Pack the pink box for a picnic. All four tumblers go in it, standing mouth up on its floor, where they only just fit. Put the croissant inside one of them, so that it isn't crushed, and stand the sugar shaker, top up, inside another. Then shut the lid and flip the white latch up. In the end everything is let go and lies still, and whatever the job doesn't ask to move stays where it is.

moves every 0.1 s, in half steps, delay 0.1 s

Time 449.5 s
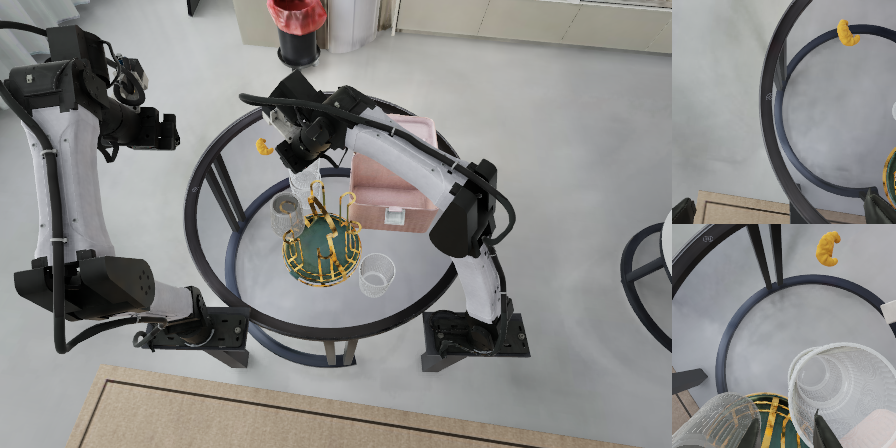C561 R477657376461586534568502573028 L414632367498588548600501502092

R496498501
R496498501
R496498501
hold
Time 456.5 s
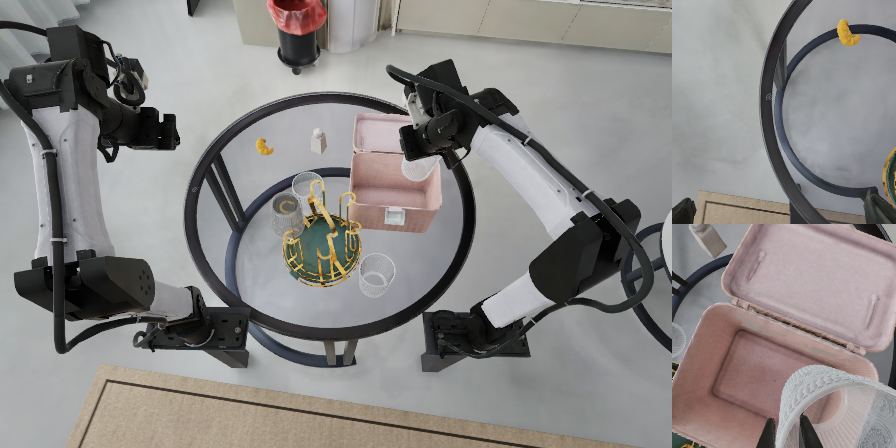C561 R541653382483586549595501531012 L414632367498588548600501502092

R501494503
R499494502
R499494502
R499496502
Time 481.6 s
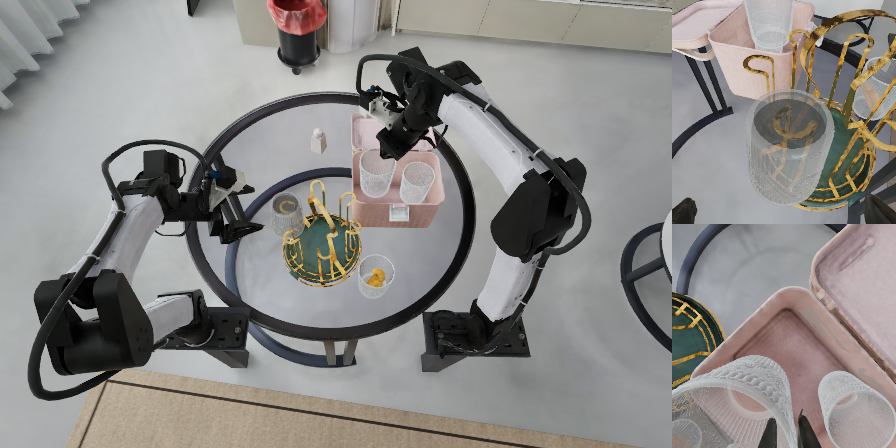C561 R528659383473594522568503573010 L460665350587542525529499404091

R501448496514498509491
R499462497510498508491
R496478501507498505491
R495490502
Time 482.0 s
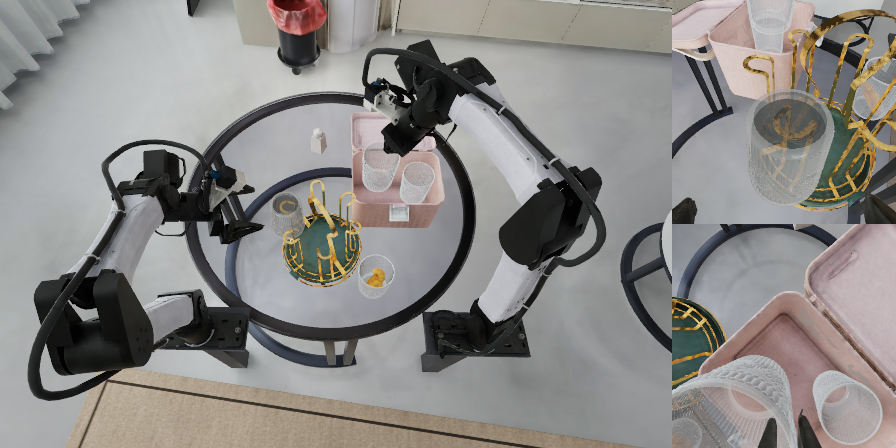C561 R529653383470591527568500574010 L460665350587542525529499404091

R495494502
R496494501
R496496501
R496496501
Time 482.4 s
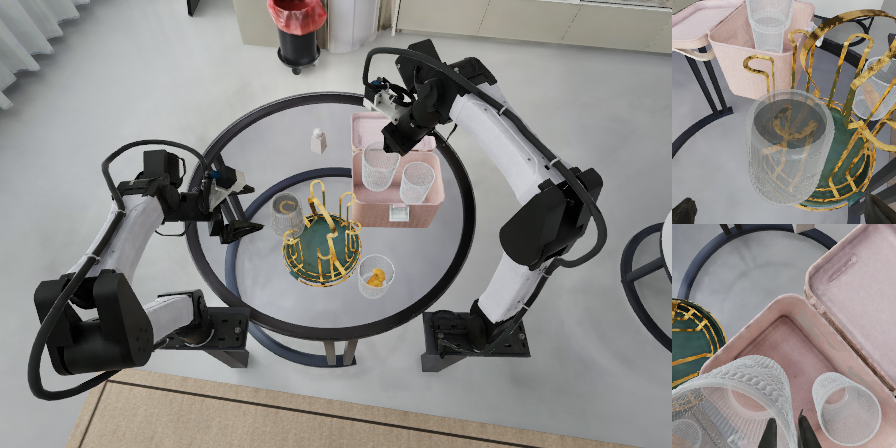C561 R529653383469591527567500574010 L460665350587542525529499404091

R497496501
R498496499
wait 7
R492516504491502501491 L517502500501502503500
R483530506482502502491 L532506501505502504500
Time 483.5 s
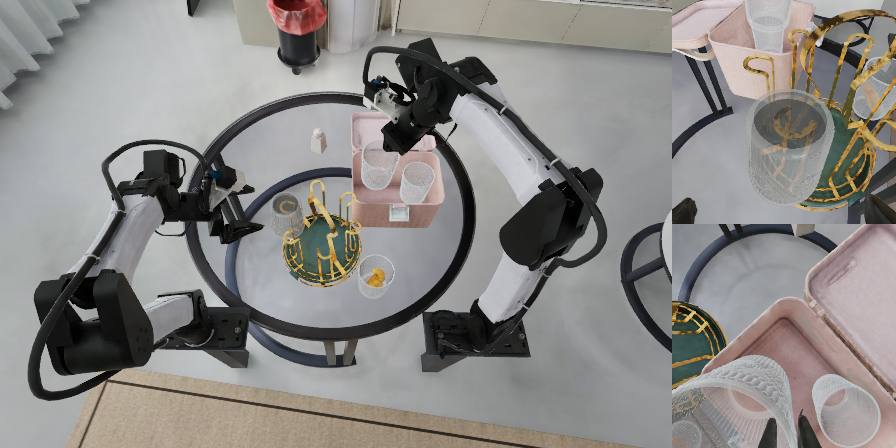C561 R528652383469591528567500574010 L460665351587542526529500404091

R485562501480502501491 L552518498
R491602495479502499491 L560536492486498497500
R500628489481502495491 L560554494472494496500
R508632479479502492491 L556566497465492498500
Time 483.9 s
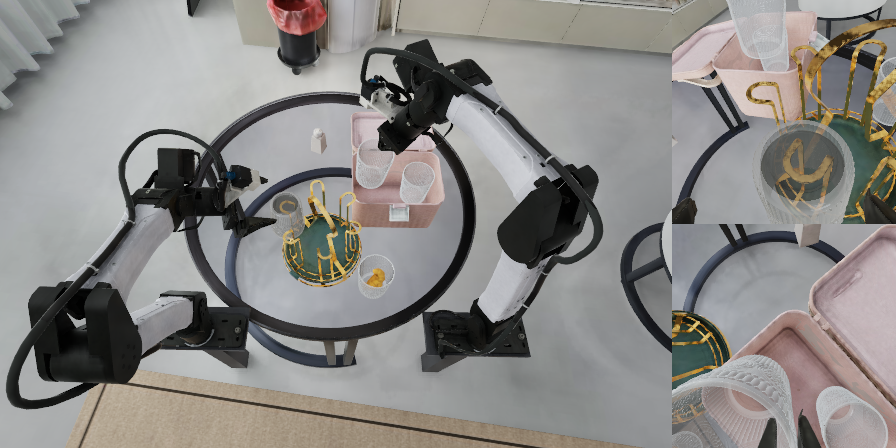C561 R526656384466590527567503574010 L468664355587540528525514404091

R508618479485502495491 L546562496466492500500
R508608479489502496491 L536558494470490502500
R504596472489502496491 L517540494478490503500
R498584465489500494491 L505532491480492501500
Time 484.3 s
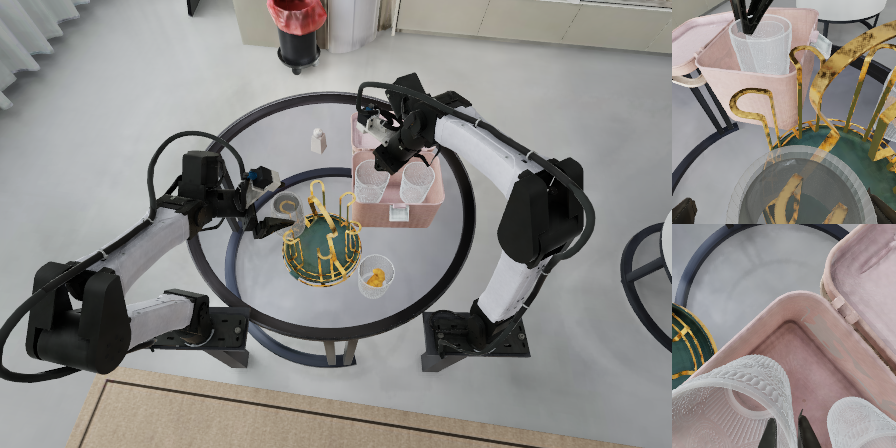C561 R526675384467591524567505574010 L476670356587541527527505404091

R495580466489502494491 L500526489484494503500
R491582465488502493491 L500524487487498502500
R498576470486502491491 L500524487489498502500
R501568473488502491491 L500524487489498502500
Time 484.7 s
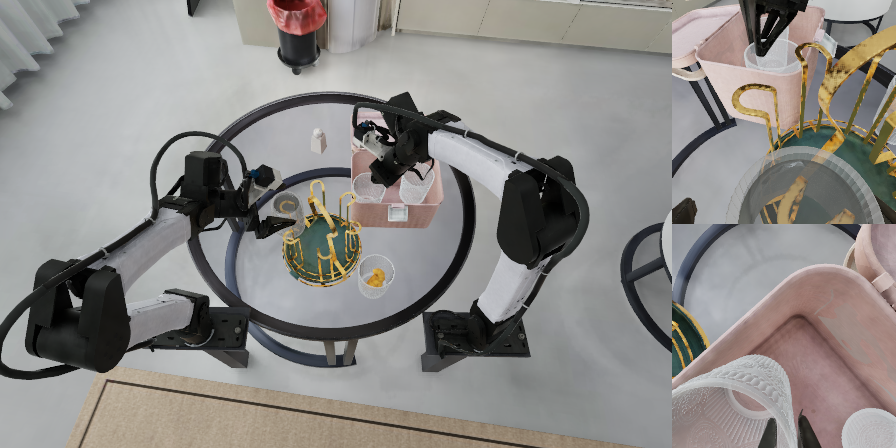C561 R525682382467592523566505575010 L476670357587541527529503404091

R509550482492504493491 L500522487489498502500
R514536484492504493491 L502518488491500501500
R514530484492504493514 L502512490
R514530486492504493509 L500508494
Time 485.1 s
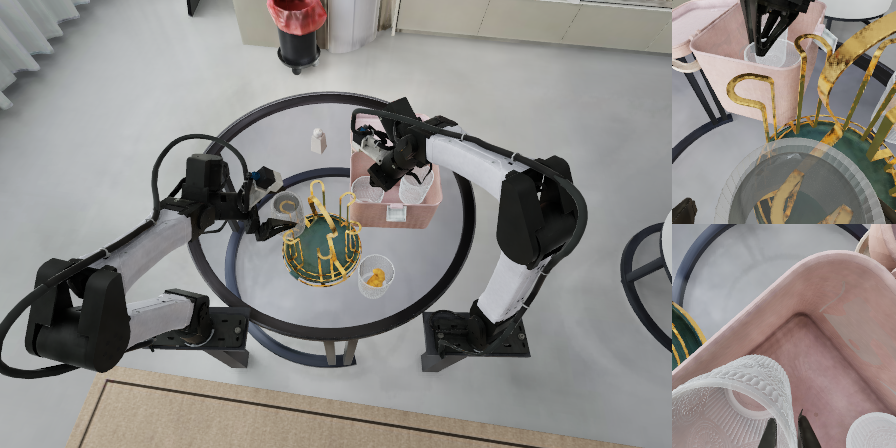C561 R524684382467591523566505575011 L476672356586543527529500404091

R514530484492504493506 L501504496
R514530484492504493500
R514530484491504495500
R512530483491504495500
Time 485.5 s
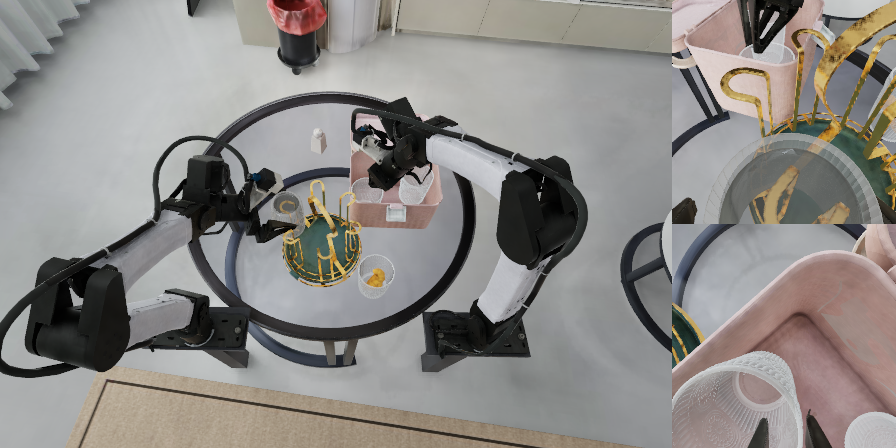C561 R524684382467591524567505574019 L476673355586543526529499404091

R512530483491502495500
R511526487493502495500
R507518492495500496500
R504512495
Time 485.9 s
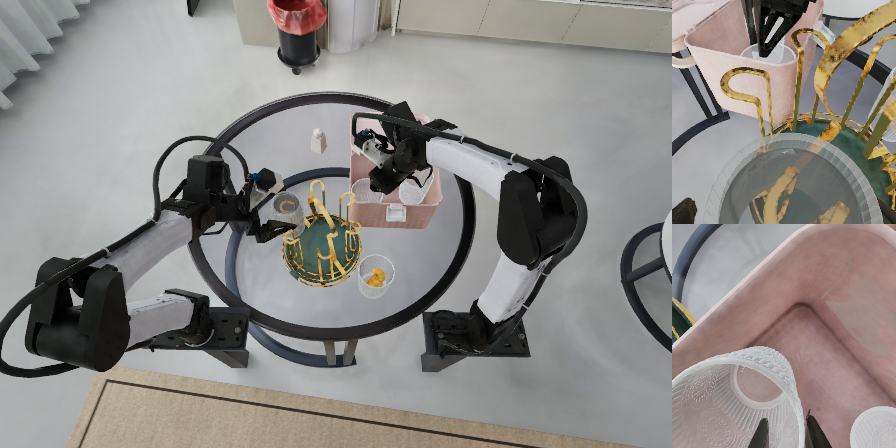C561 R525686380469592522568506574019 L476673355586543526529499404091

R501508498
R503508499
R503506499
R501506498
R501506498
R503506499
R503506499
R501506498
R500506500
R500506500
R500506500
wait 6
R499484502506500502500 L500500500500500500460
R501460503511500504500 L500500500500500500460
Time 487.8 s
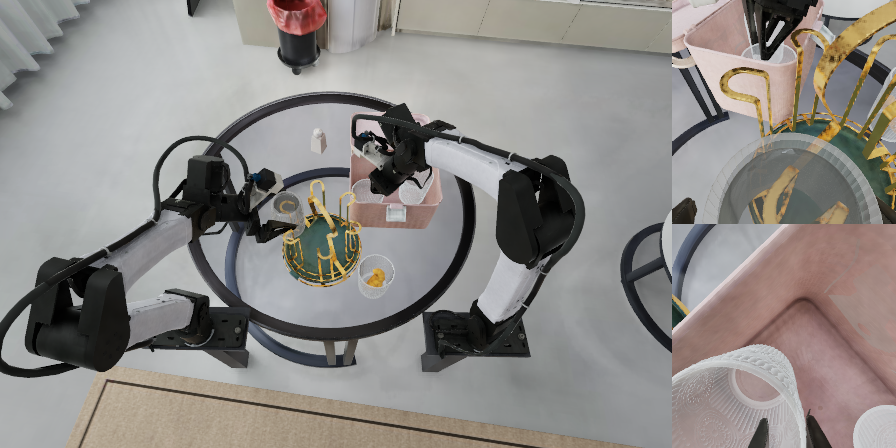C561 R526687380469593521568506573019 L476673355587543525529498404081

R492408504521502512500 L499500502500500500460
R483358505531504520500 L499500502500498500460
R460330498523526532500 L499500502500498500460
R436322496512550543500 L499500502502498501460
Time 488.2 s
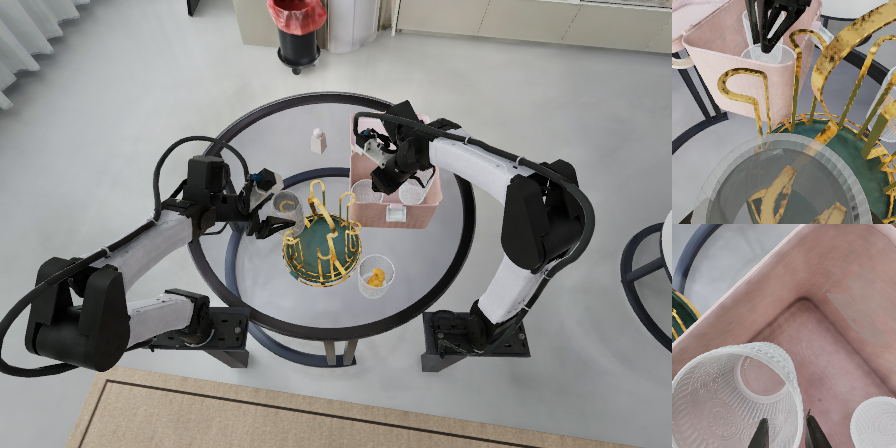C561 R525678378467591525569506572019 L476673355587543525529498404071

R416326491496572552500
R414334486482588555500
R411328487477598562509 L499464504506500500490
R410328489476604566509 L497426508513500500490
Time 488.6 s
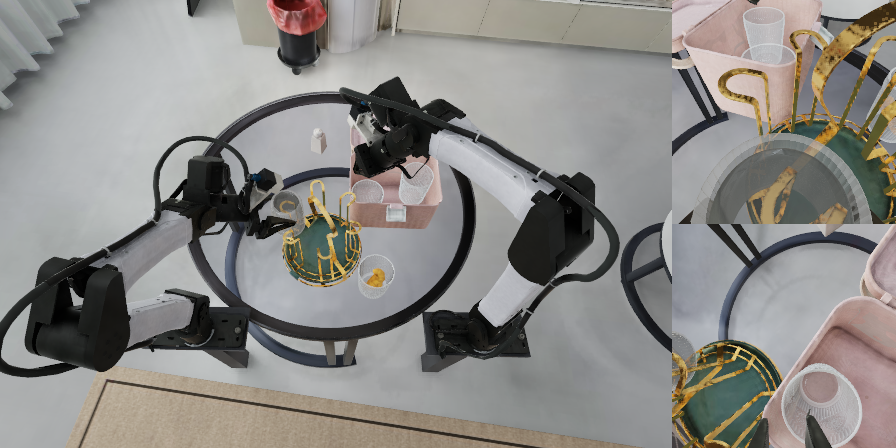C561 R509656375457584532585527544023 L476673354587543525529497404071

R415340488471604568505 L495390507515500499490
R417350489468604569500 L496358511523502496490
R427360490470598570500 L498336510527502495490
R435366491473594569500 L500334506525504494490
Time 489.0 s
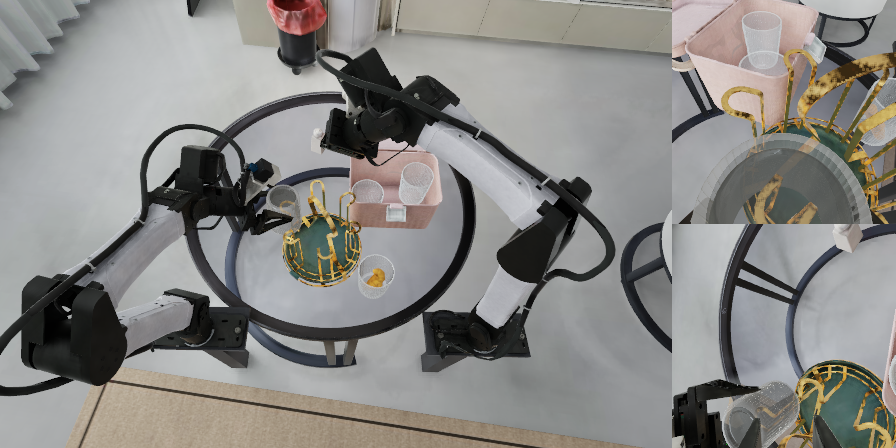C561 R495638371450577540585553504027 L475663353585546524530494405071

R459390496479576556500 L500360511514500492490
R474410501487562546500 L499388515502496490490
R494436506493542530500 L494426517478486485490
R504450508499528519500 L489450519459478479490
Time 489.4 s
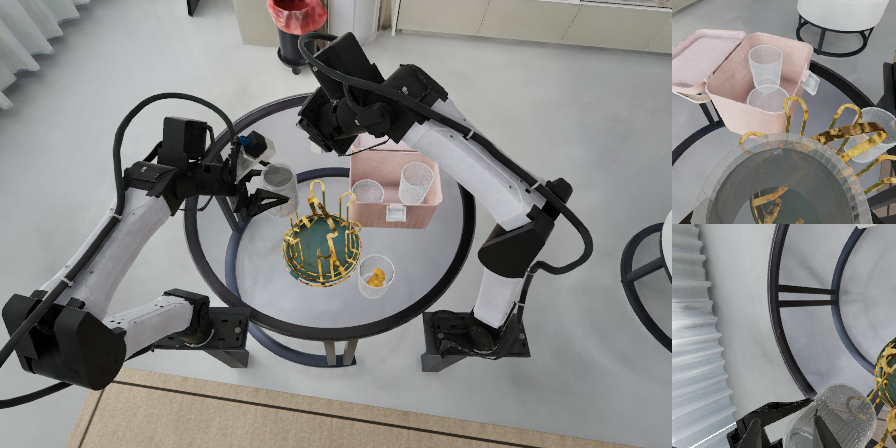C561 R485626370448570548566569471027 L475647354585545525531494405071

R508458507503516514500 L484456522438468471490
R508460503507510511500 L484450522423462466490
R508460501507508509500 L485444522416458461490
R508460501507506509500 L487444523413456460490
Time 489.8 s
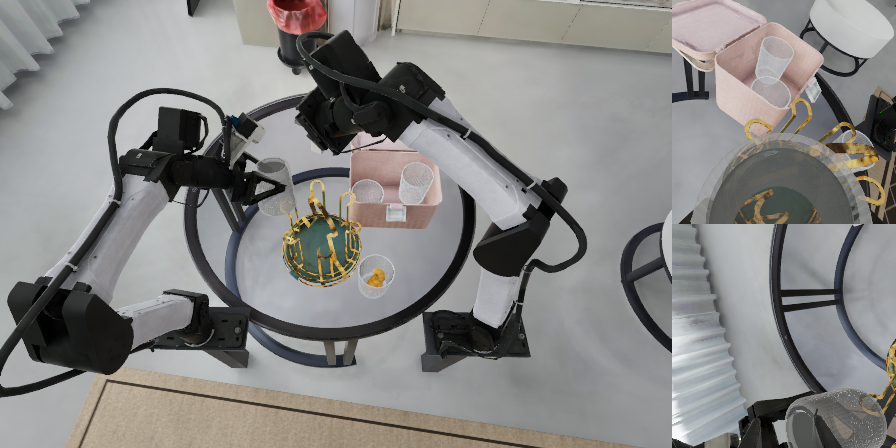C561 R485625370449570550561570464027 L472647357585547525546459421071

R506462500508504507500 L490450522409456458490
R505472498506502506500 L492456523407456458490
R504478495505500504500 L494464523404456459490
R504484495 L496468522404458459490
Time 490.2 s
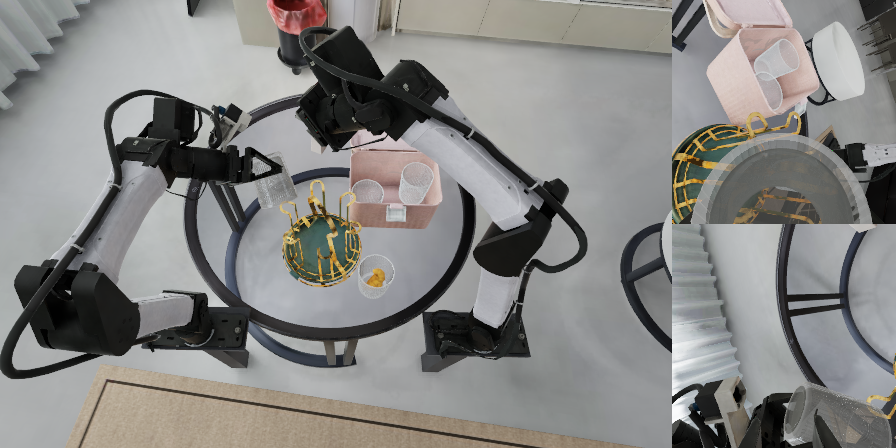C561 R485622371449568553559572464027 L469646361586545524551419472071

R504484495 L499468525404458459490
R506486496 L500468528404458459490
R503488497 L505468534404458459490
R503492499 L507468539404458459490
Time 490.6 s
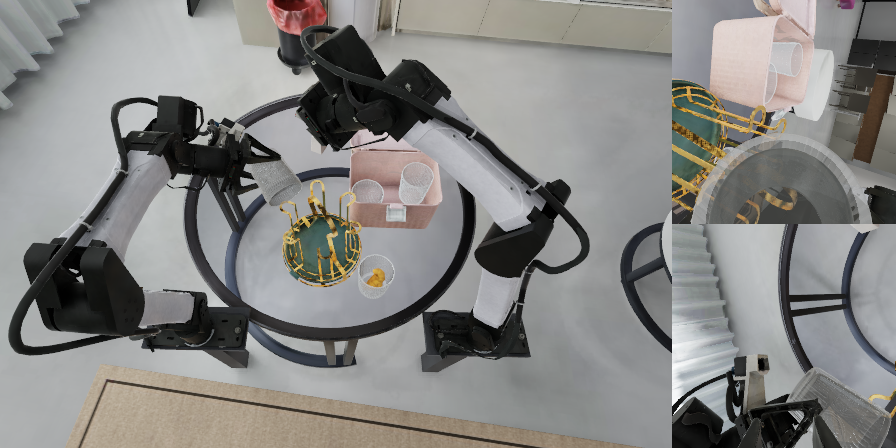C561 R486620370448567554558573465027 L469648364588544521537412528071

L511468540404458459490
R497504501 L513468541402460460490
R498504499 L516468538404462461490
R497504501 L517468536409466463490
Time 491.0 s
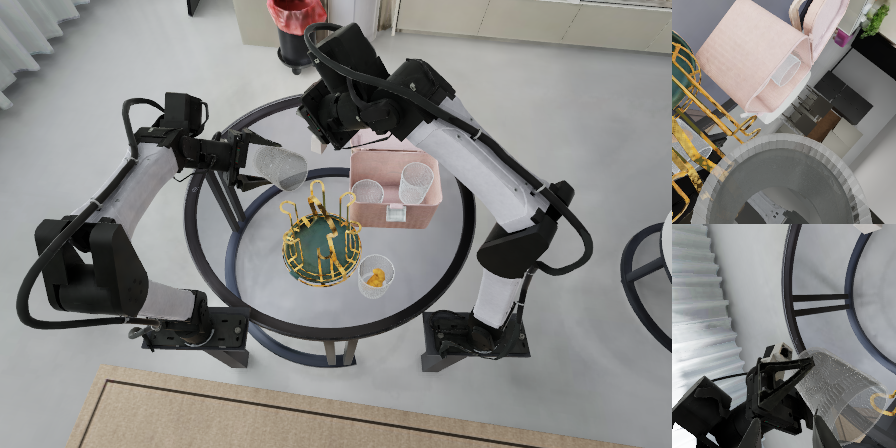C561 R486620370448566554558574465027 L471650370589541521516430570071

R497504501 L515464529429472468490
R497504501 L514462520446480474490
L511460510469490480490
L511462506485498484490
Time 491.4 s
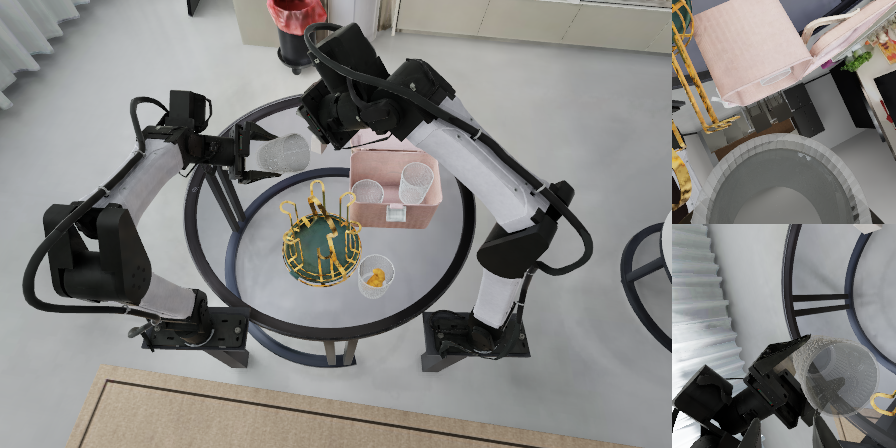C561 R486620370448566554558574465027 L471651375590538522493463592071

L509460505498502489490
L509462503503504491490
L508462503506506489490
L508462503508506490490
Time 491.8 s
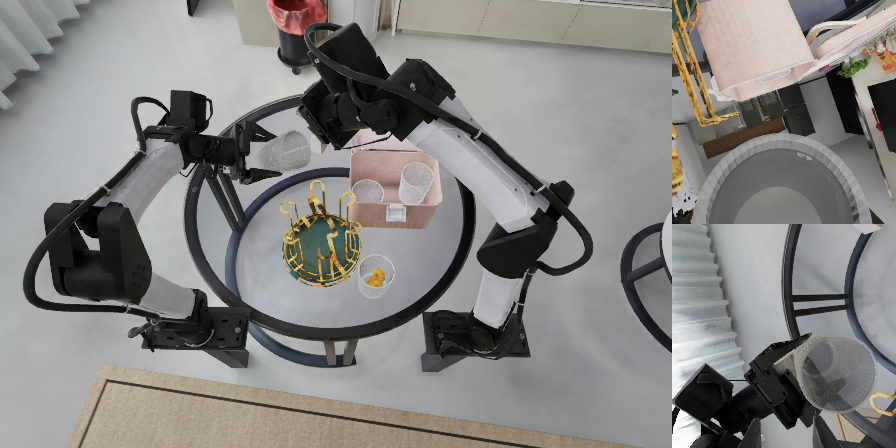C561 R486620370448566554558574465027 L472651375590538522491466594071

L507466505507506492490
L504476501506504496490
L502488501
hold
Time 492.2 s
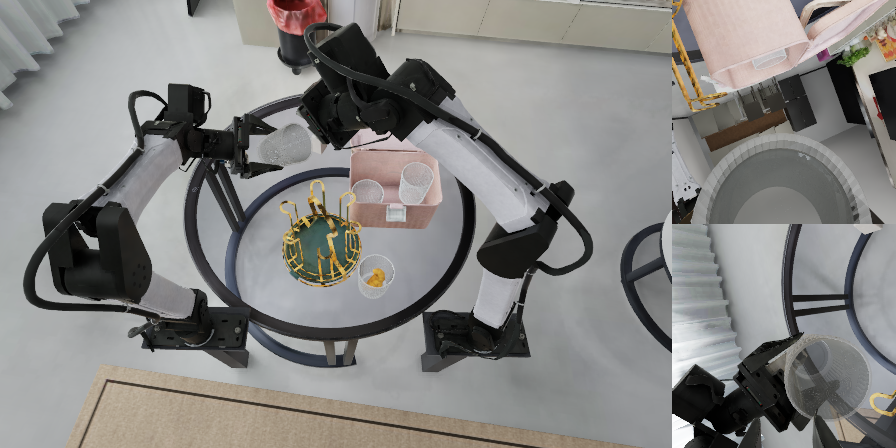C561 R486620370448566554558574465027 L473646375592534521492464593071

hold
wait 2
R487526506
R474550512497500497500
R464578517494502494500
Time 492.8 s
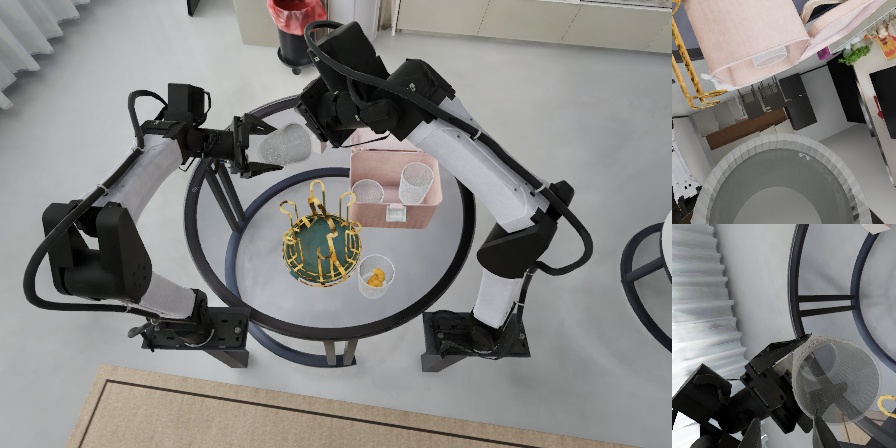C561 R484620372446564555556576467027 L473646375592533520492464593071

R455588520494502494500
R455586518494502494500
R465578515495504492500
R472546513497504497500
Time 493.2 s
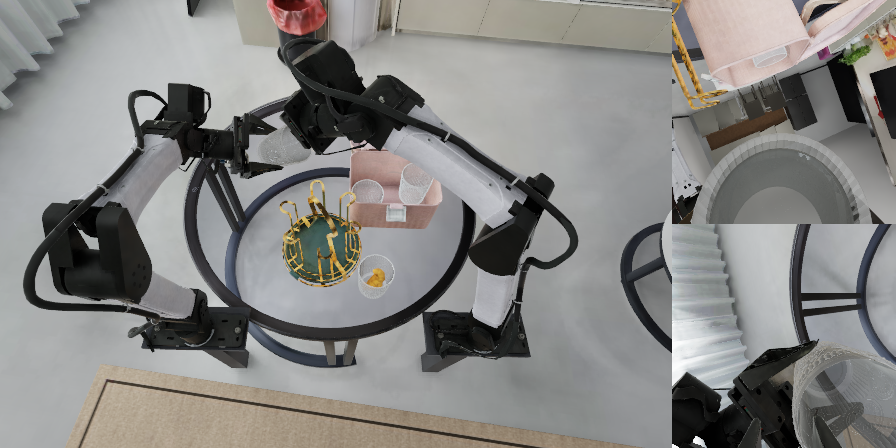C561 R477628375446564555556576468027 L473646375592533520493464593071

R474520514499506502500
R486516508498506499500
R497512503498506499500
R500508500
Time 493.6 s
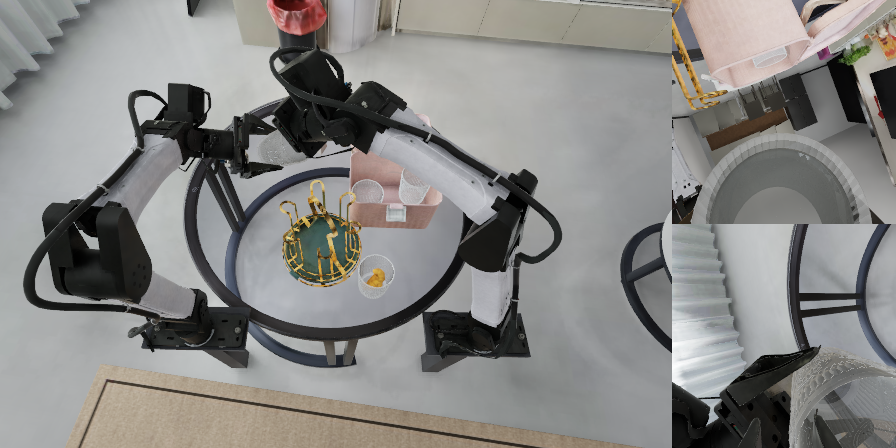C561 R473632376446564555557575468027 L473646375592534521493464593071

R501508498
R501508498498504499473
R501508498498504499473
R496502501499504504489 L501506496
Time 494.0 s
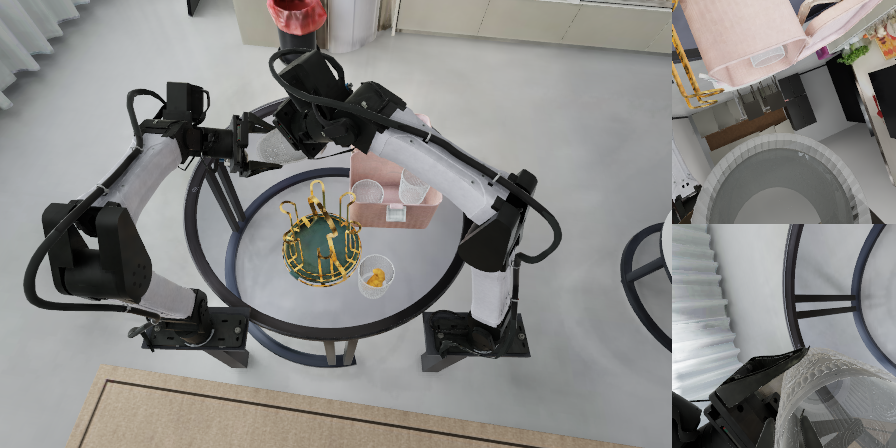C561 R474632376448565555559574468012 L472646376592533521492463593071

R496502501496504505489 L501506498
R496502501496504505490 L501506498
R496502501496504505490 L501506498
R496502501496504505490 L501506498
R496502501496504505490 L501506498
R496502501496504505490 L501506498
R496502501497504503490 L501506498
R498502499497504503490 L501506498
R496502501497504503490 L501506498
R497502501497504503490 L501506498
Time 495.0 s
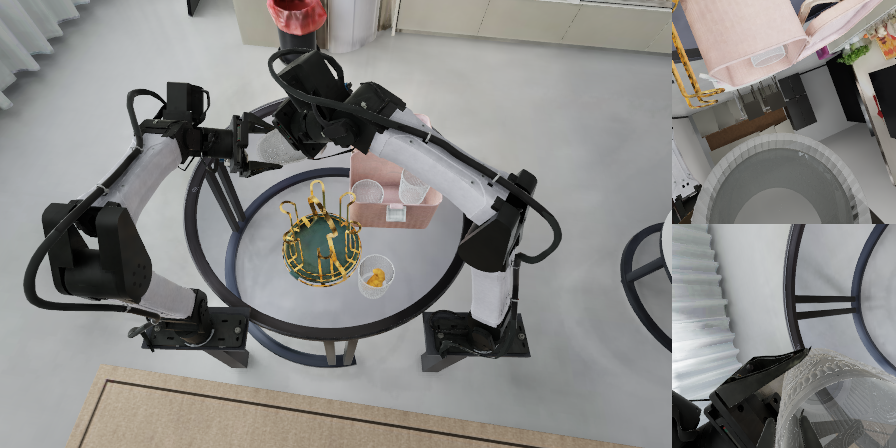C561 R474632376448565555559574468012 L472646376592533521492463593071

R497502501 L501504498
L501504498
L501504498
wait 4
L503500499498500499522
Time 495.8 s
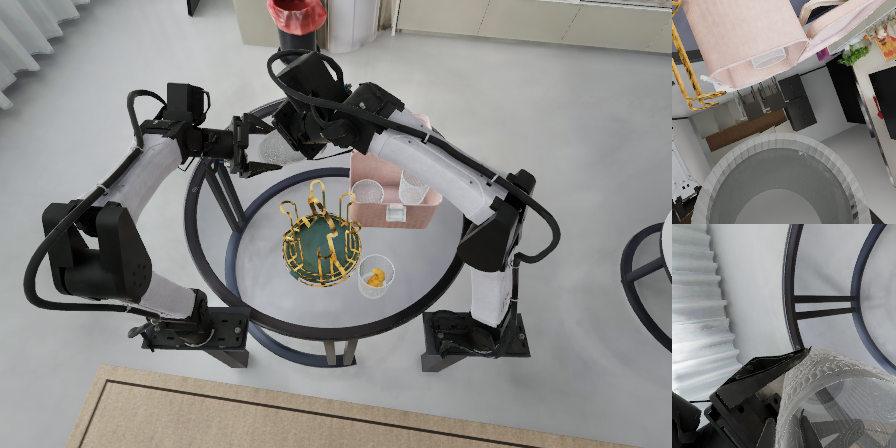C561 R474633376448566555559574467012 L472646375592534521492463593071

L503500499498500499522
R501500498499500502491 L501500498498500499518
R509498493503492491493 L494500504
R512494496508490490493 L494500504
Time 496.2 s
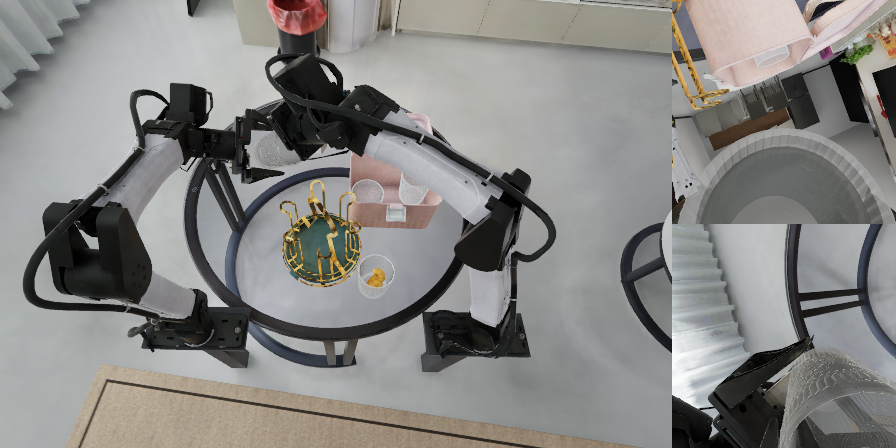C561 R472634376448565555552576460009 L473646375592534520494463593091

R511490498508490490493 L494500504
R509486499509490493493 L495500502
R507486498508490495493
R506484500508492496493 L482494498
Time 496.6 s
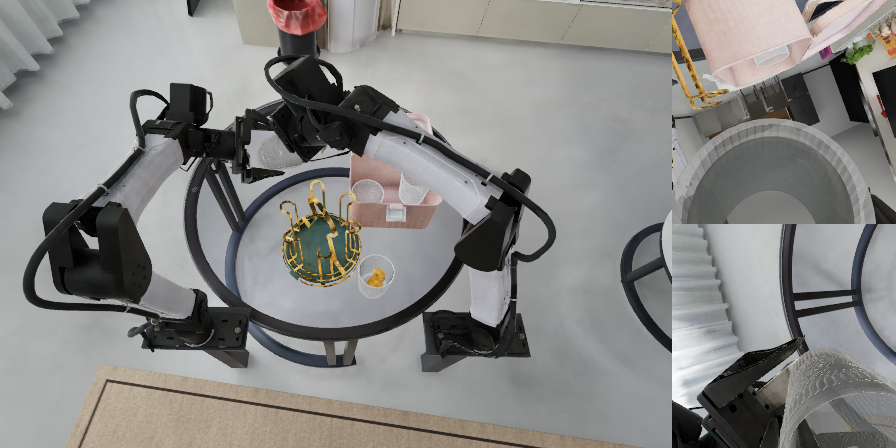C561 R472635376448566554556574463009 L473646375592534520494463593091

R506484500507496498493 L464490493
R523488506505498491493 L433474491
R541492515504498482493 L414452492513502498500
R579496533507498464493 L418452504530508505500
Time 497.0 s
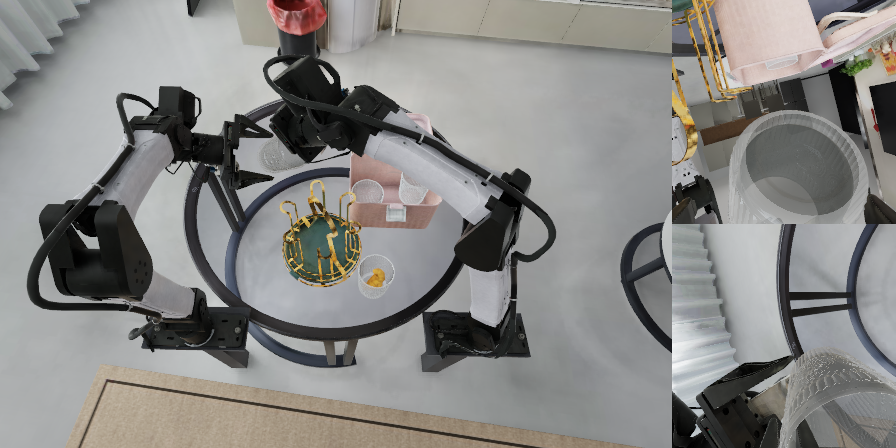C561 R474636375450569553561571465009 L466646371591536518490476597091

R608494554513496452493 L431462513546514513500
R631514561514492439493 L451484529561522526500
R641534556512486428493 L460500539568524540500
R649544548502476424493 L464516546573528556500
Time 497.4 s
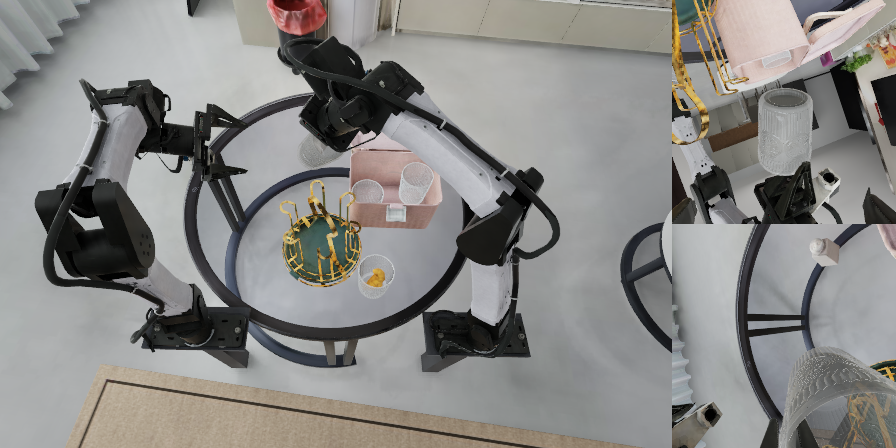C561 R493637380468579551579553468009 L455641373590538519496462593091

R651540547495470426493 L459526549573530567500
R630540547490468435493 L457534559575532574500
R604548547485468441493 L459540566574536578500
R556564540482476455493 L466544569569540579500
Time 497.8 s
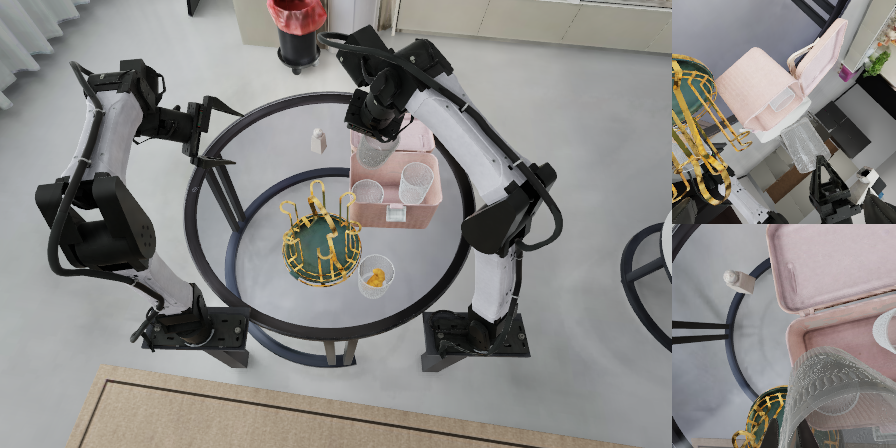C561 R519642385493590542596517479009 L449645382577558527527432568091

R524572532482484468493 L471546574569542580500
R508554524490492479493 L473546580567544580500
R507532515494496487493 L474544582564544581500
R509518512499500491493 L474542584563546583500
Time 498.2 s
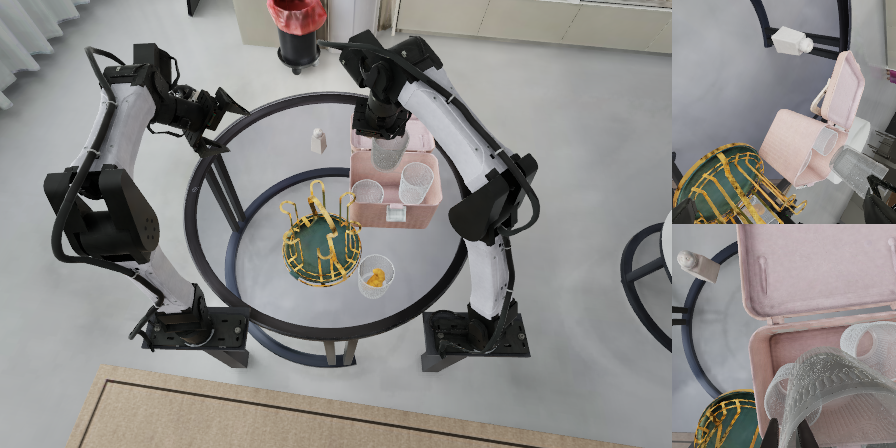C561 R521650388500593536599505487009 L447651392562571534560429538091

R509516512498504493493 L473540586561546584500
R509516510498504493493 L472538588560546588500
R509516512498504493493 L470540587557546589500
R509516510498504493493 L471538579549542586500
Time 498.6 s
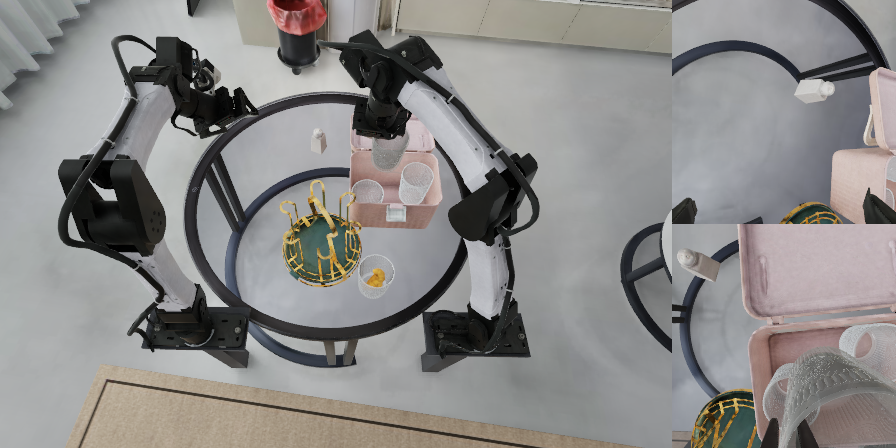C561 R522650388500594535599504488009 L445657408541576550590456495091

R507514509500504494493 L471544568541538581500
R507506505 L476544549527528565500
R504502501 L479540533519522554500
L483528517510514538500
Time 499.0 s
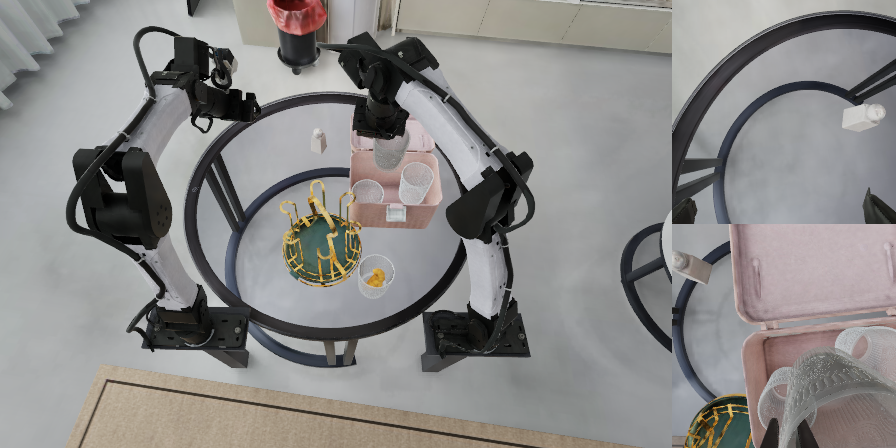C561 R522651389503594535599502487009 L443661418526575561596488474091

L488520509504508525500
L492516504501504515500
L495516502500502511500
L497516501498500510500
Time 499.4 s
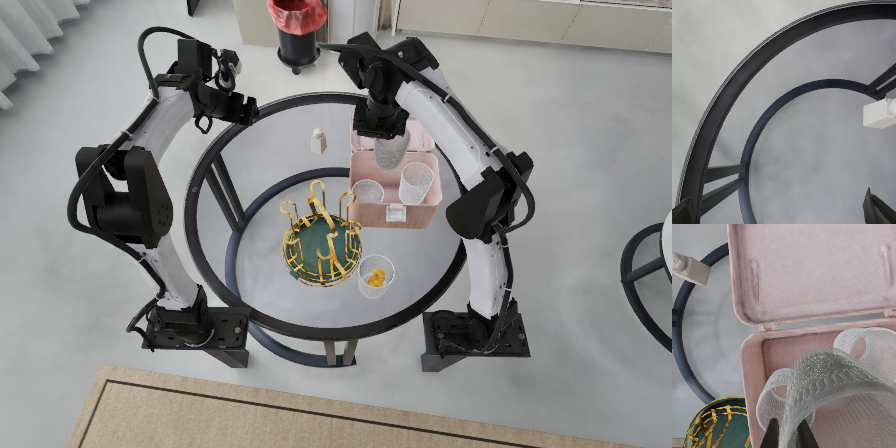C561 R523651389504593536599501487009 L441662419523575562595496470091

L497514501497500508500
L499510502498500506500
L499508502
hold
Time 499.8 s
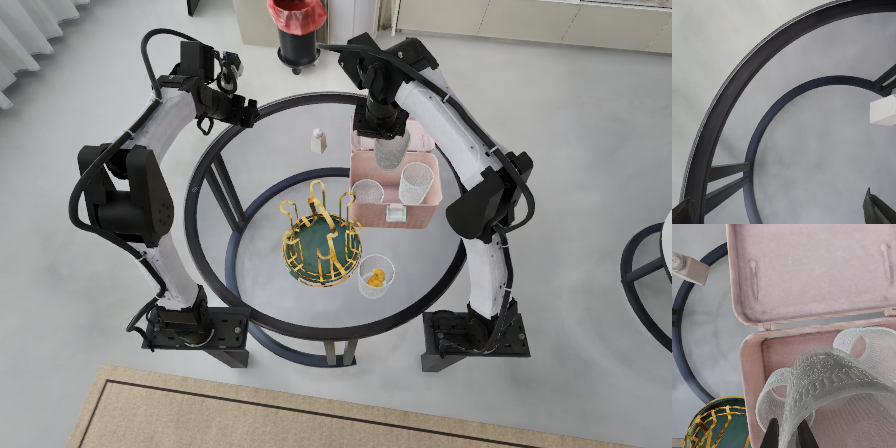C561 R523652389504594535599501486009 L441664419520576561595499470091

hold
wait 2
R500510506492500504493
R500522513487502506493
R499532519484502509493
